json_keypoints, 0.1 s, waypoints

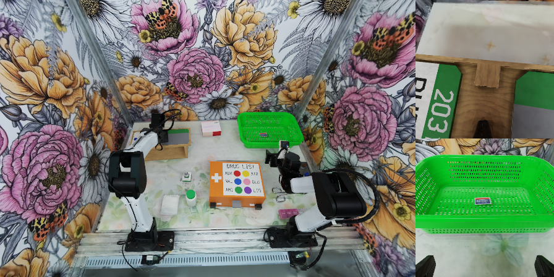R 390 -317 117, 95 -6 -31, -5 -100 3, 95. L 486 326 139, 59 26 -77, 20 -96 -17, 0. Camera -155 65 881, 65 -2 -76, -2 -100 0
{"right": {"points": [276.6, -310.0, 154.5, 393.3, -259.9, 115.0, 387.2, -374.7, 118.6]}, "left": {"points": [415.2, 295.0, 230.9, 488.0, 316.3, 137.4, 483.9, 335.6, 140.8]}}

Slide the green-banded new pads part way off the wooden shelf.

{"right": {"points": [276.7, -310.0, 154.7, 393.4, -259.9, 115.2, 387.3, -374.6, 118.8]}, "left": {"points": [413.0, 283.9, 224.2, 487.1, 304.1, 131.5, 483.3, 323.5, 134.8]}}
